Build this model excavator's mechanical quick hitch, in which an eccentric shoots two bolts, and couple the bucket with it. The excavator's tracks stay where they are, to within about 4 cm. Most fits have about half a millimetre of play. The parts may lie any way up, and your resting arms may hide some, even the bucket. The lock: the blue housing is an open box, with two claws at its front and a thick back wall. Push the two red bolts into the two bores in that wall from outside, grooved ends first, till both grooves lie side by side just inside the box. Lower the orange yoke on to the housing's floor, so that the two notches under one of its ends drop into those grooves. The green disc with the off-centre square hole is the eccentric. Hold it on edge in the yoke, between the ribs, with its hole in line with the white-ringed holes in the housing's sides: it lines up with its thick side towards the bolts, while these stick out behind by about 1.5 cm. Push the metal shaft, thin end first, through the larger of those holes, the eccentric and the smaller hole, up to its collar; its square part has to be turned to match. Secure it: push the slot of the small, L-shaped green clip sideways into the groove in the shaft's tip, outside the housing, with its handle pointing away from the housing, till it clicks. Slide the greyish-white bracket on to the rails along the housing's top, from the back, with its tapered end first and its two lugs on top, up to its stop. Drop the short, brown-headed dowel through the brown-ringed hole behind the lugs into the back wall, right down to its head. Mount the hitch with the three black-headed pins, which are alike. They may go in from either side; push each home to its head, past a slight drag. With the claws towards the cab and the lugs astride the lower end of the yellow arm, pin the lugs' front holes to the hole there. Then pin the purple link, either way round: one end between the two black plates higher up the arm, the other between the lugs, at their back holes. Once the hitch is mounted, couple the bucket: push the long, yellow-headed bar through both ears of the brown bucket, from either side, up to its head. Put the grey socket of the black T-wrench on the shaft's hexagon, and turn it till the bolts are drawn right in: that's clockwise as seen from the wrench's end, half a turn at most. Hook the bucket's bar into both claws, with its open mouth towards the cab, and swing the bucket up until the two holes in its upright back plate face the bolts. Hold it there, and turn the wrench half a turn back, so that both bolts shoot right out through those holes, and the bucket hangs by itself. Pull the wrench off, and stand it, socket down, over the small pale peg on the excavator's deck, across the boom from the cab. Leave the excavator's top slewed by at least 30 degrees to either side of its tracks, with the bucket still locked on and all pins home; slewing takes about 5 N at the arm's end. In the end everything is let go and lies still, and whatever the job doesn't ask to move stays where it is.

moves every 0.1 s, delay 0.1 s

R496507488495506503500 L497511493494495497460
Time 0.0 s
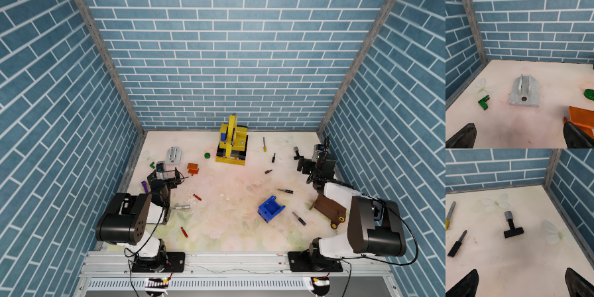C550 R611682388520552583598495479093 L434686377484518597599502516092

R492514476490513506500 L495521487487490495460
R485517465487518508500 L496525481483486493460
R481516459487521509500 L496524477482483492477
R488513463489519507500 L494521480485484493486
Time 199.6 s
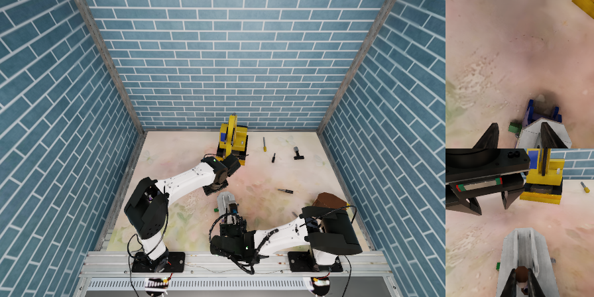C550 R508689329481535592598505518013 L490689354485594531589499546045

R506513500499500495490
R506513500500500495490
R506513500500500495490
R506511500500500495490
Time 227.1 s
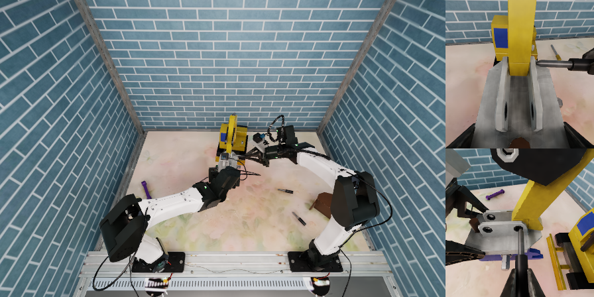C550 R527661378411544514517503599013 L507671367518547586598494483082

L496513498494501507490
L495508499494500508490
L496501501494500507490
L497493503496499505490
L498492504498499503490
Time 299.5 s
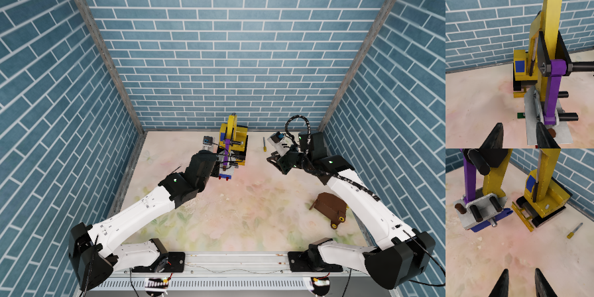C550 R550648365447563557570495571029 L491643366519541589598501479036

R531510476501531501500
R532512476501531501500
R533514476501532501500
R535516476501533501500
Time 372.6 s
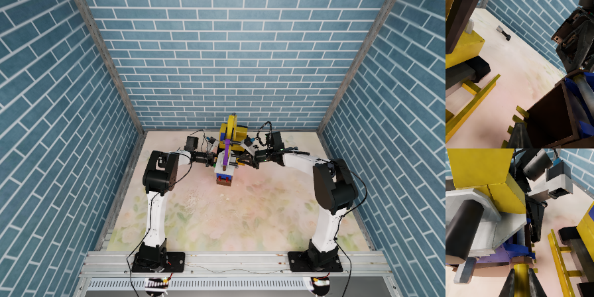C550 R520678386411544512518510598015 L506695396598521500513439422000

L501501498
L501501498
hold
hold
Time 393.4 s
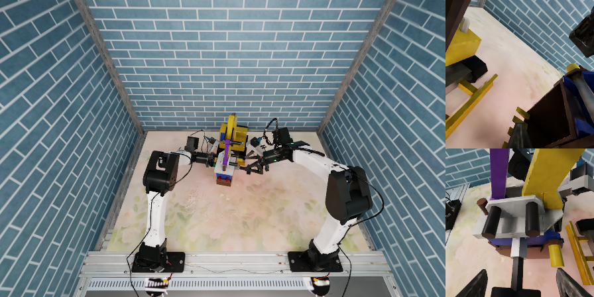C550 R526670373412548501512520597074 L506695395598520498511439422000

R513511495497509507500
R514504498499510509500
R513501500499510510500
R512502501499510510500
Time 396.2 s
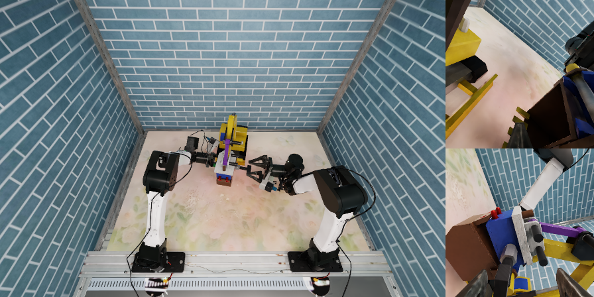C550 R529670366401501511501402519074 L506695395598520498511439422000

R509521512491512497500
R510520512489512497500
R508518512490512498500
R506513512492510498500
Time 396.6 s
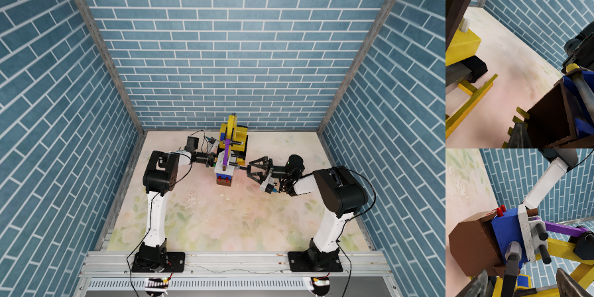C550 R530672366401502513500402520074 L506695395598520498511439422000

R503508511495508499500
R502504509497506499500
R501502506498504500500
R501500503
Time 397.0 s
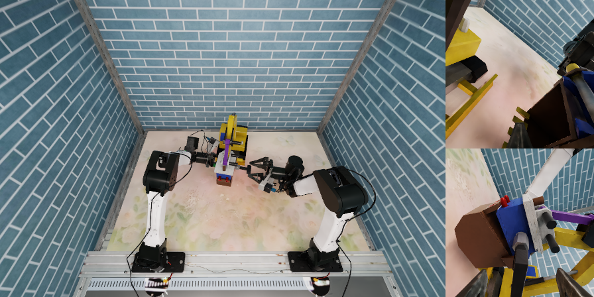C550 R531675369402505520500403525074 L506695395598520498511439422000

hold
hold
hold
R499499498
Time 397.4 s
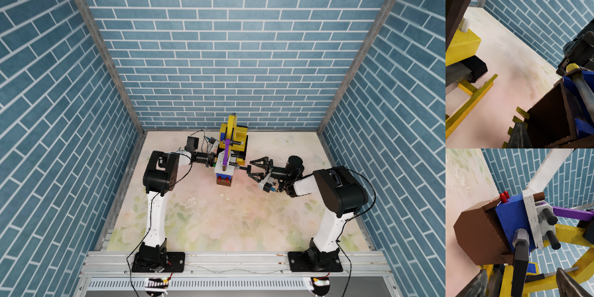C550 R532675369402505521501403525074 L506695395598520498511439422000

R500499498
hold
hold
hold
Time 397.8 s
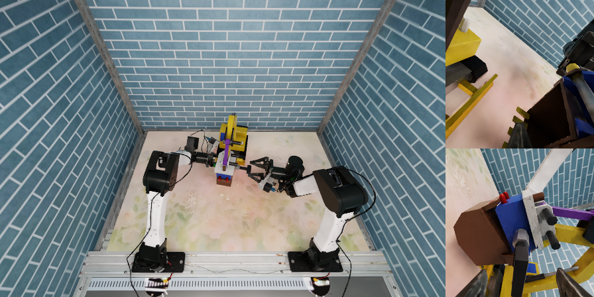C550 R532675369402505521501403526074 L506695395598520498511439422000

hold
hold
R500500500500500500460
R500500500500500500460
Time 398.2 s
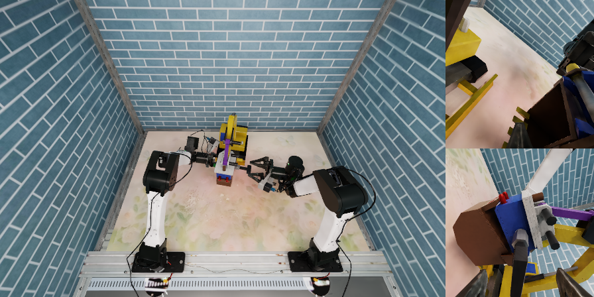C550 R532675369402505521501403525065 L506695395598520498511439422000

R500500500500500500460
R500500500500500500472
R500500500500500500481
R499500500500500500495
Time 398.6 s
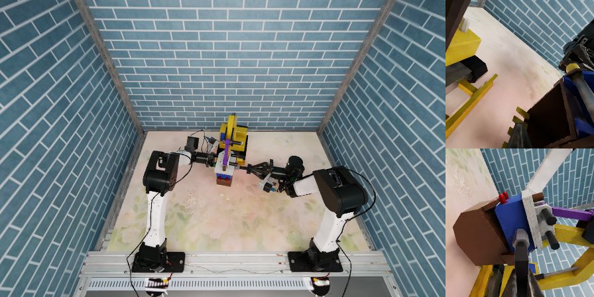C550 R532675369402505521501403525012 L506695395598520498511439422000

hold
hold
R500500500488500502490
R500500500475500505490
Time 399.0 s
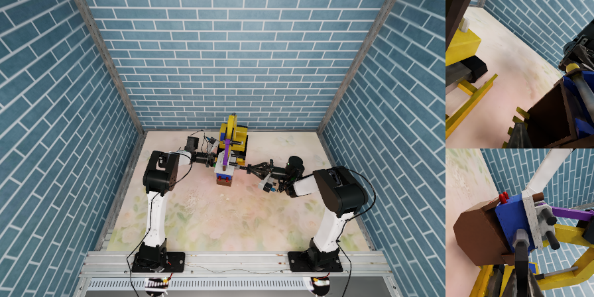C550 R532675369402505521501404526012 L506695395598520498511439422000

R500500500457501509490
R500500500442501512490
R500500500433501513490
R499500500428502514490
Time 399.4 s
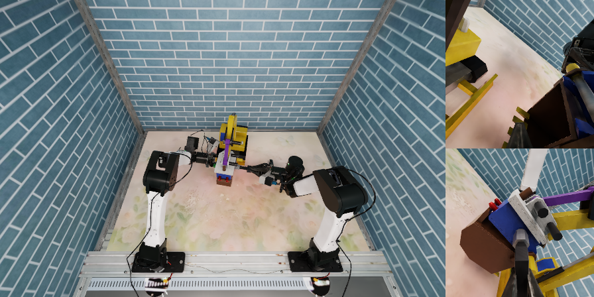C550 R532674369402505521509421561012 L506695395598520498511439422000

R500499500426502515490
R500499500424502515490
R500499500423502515490
R500499500422502516490
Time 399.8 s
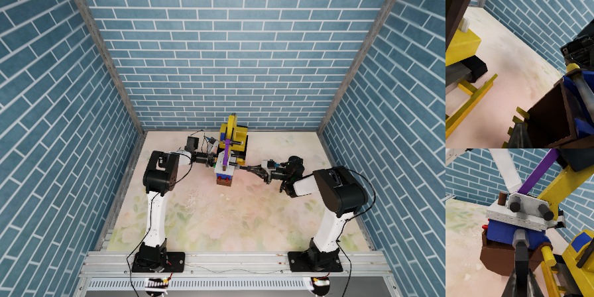C550 R532674370402505519518479596012 L506695395598520498511439422000

R500499500422502516490
R500499501422502515490
R500499501423502515490
R500499501423502515490
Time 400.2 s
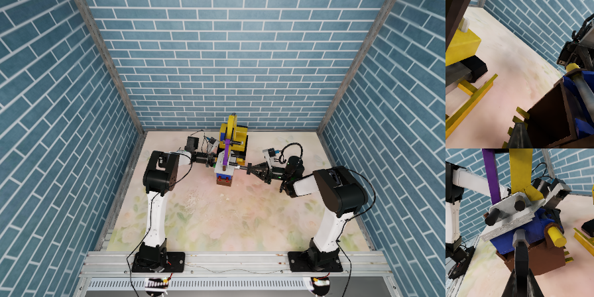C550 R532674370402504518517552584012 L506695395598520498511439422000

R500499501423502515490
R500499501423502515490
R500499501423502515490
R500499501423502515490
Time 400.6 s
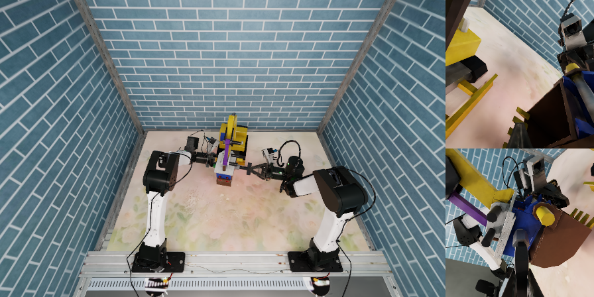C550 R532675371402502518507596527012 L506695395598520498511439422000

R500499501432502513490
R500500501440502512490
R500500501460501508490
R500500501476501504490
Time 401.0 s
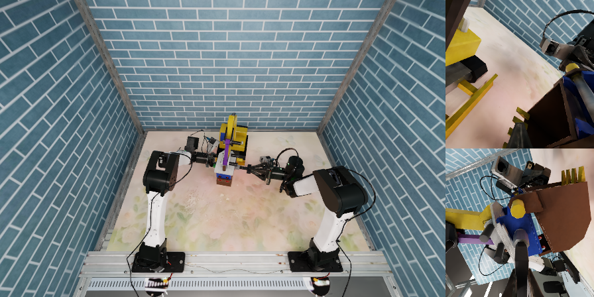C550 R532675371402501519494593464011 L506695395598520498511439422000

R500500501488500502490
R500500501494500501490
R500500501497500500490
hold
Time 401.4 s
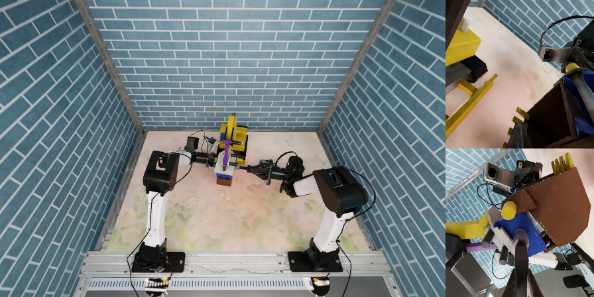C550 R532675371402501519491586450011 L506695395598520498511439422000

hold
hold
hold
hold
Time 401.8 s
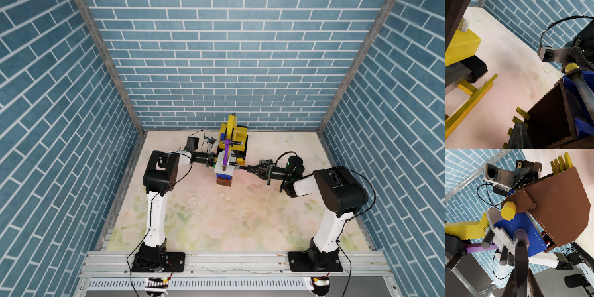C550 R532675371402501519491586450011 L506695395598520498511439422000

hold
hold
hold
L499500499
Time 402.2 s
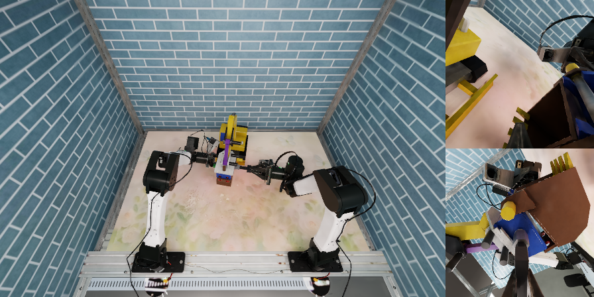C550 R532675371402501518491586449011 L506695395598520498511439422000

L499500497
L499501496
L498501494
L498499495
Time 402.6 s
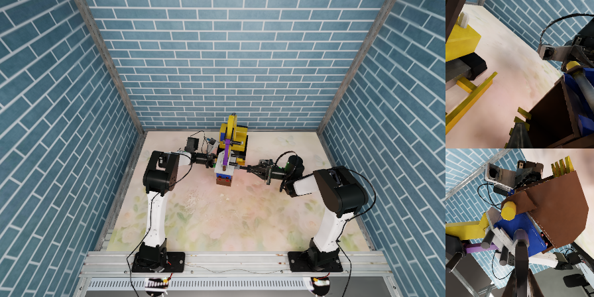C550 R532675371402501519492586450011 L506696394598521498512437423000

L499496497
L499493499503500500500
L499491501504500499500
L499491501504500499500
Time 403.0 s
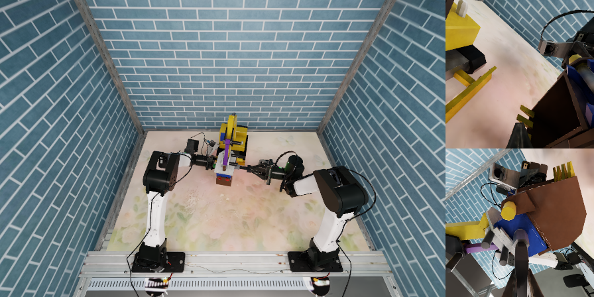C550 R532675371402501519492586450011 L506698392598521497512436424000

L499491501504500499500
L500490502504500499500
L500490502503500500500
L500490502503500500500
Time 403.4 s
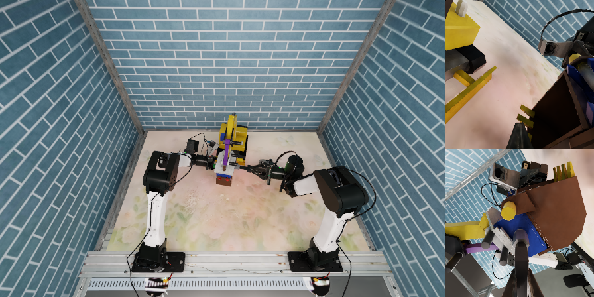C550 R532675371402501519492586450011 L506698392598521498512436424000

L500491502
L500491502
L500493501
L500495501
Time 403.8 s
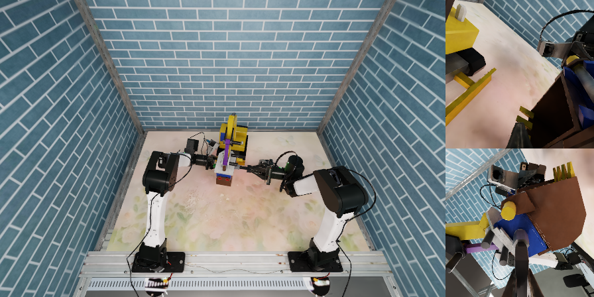C550 R532675371402501519492586450011 L506696392598521498512438423000

L500497500
L500499500
hold
R500500500514500497490
